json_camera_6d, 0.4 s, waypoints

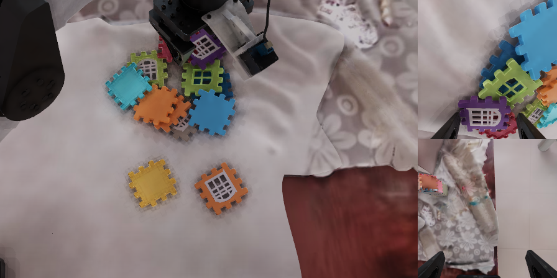R 439 -279 495, 0 -10 99, 99 -14 -2, 95. L -13 -123 782, -6 47 88, -76 55 -35, 66. Camera 711, -9 -35 -93
{"right": {"position": [0.439, -0.279, 0.495], "rotation": [-0.138, -0.985, -0.103, 0.990, -0.136, -0.018], "gripper": 0.095}, "left": {"position": [-0.013, -0.123, 0.782], "rotation": [0.643, 0.694, -0.324, -0.764, 0.546, -0.346], "gripper": 0.066}}

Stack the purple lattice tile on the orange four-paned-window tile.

{"right": {"position": [0.439, -0.279, 0.495], "rotation": [-0.137, -0.985, -0.104, 0.991, -0.136, -0.018], "gripper": 0.095}, "left": {"position": [-0.008, -0.123, 0.782], "rotation": [0.639, 0.698, -0.323, -0.767, 0.548, -0.333], "gripper": 0.067}}
